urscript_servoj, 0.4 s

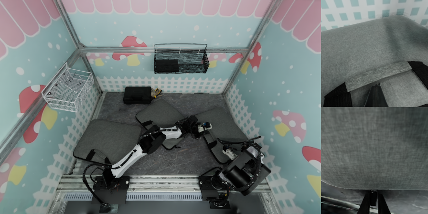R joints -53 70 29 -52 0 -72, 83 -419 17, -4 4 -100, 31 -95 -5, 9. L joints -56 154 116 14 32 18, 312 -311 42, 0 -93 -36, -100 2 -7, 0. Camera -141 42 896, 63 -2 -78, 0 -100 2
servoj([-0.9274, 1.2283, 0.5105, -0.9102, 0.0022, -1.2529]) # right
rq_move(231) # right
servoj([-0.9834, 2.6847, 2.0163, 0.2406, 0.5511, 0.3077]) # left
rq_move(255) # left

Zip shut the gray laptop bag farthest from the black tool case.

servoj([-0.9517, 1.2655, 0.5485, -0.8633, -0.0066, -1.2873]) # right
rq_move(234) # right
servoj([-0.9841, 2.7084, 2.0041, 0.2009, 0.5434, 0.3129]) # left
